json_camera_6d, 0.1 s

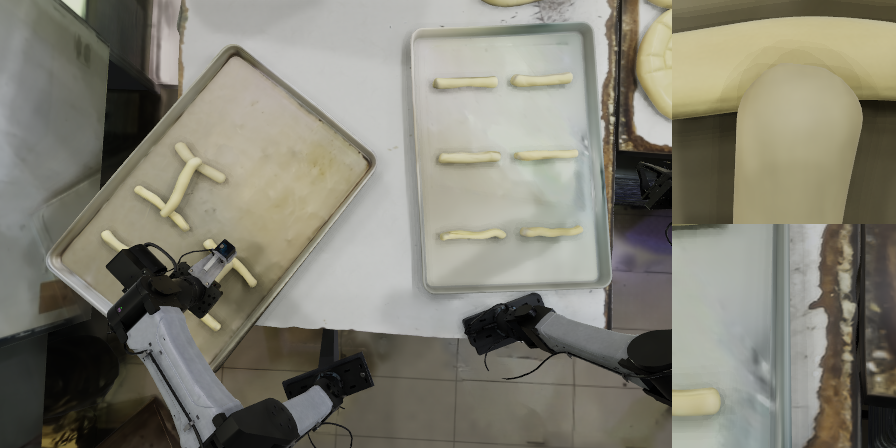R 649 -116 657, -4 -73 69, 100 -4 2, 40. L -280 134 712, 1 6 100, 78 63 -5, 24. Camera 802, 0 -5 -100
{"right": {"position": [0.649, -0.116, 0.657], "rotation": [-0.013, -0.686, -0.727, 0.999, -0.039, 0.019], "gripper": 0.040}, "left": {"position": [-0.280, 0.134, 0.712], "rotation": [0.628, -0.777, 0.045, 0.778, 0.627, -0.046], "gripper": 0.024}}

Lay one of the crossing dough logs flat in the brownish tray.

{"right": {"position": [0.649, -0.116, 0.657], "rotation": [-0.013, -0.686, -0.727, 0.999, -0.039, 0.019], "gripper": 0.039}, "left": {"position": [-0.280, 0.134, 0.681], "rotation": [0.628, -0.777, 0.045, 0.778, 0.626, -0.046], "gripper": 0.017}}
